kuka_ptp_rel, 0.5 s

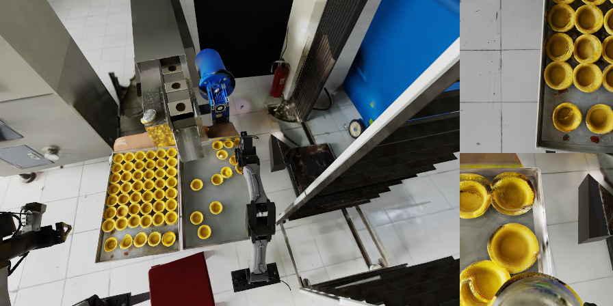R joints -5 121 103 -31 6 -4, 562 -390 139, 64 -15 -76, -11 -99 10, 56. L joints 14 77 98 -84 5 10, 275 378 294, 44 2 -90, 3 -100 -1, 92. Camera 45 -217 1062, 49 -9 -87, -18 -98 0

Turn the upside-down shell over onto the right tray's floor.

R: PTP_REL {A1 0.16, A2 0.62, A3 1.32, A4 -3.64, A5 -8.87, A6 11.70}
R: GRIP(54.2)
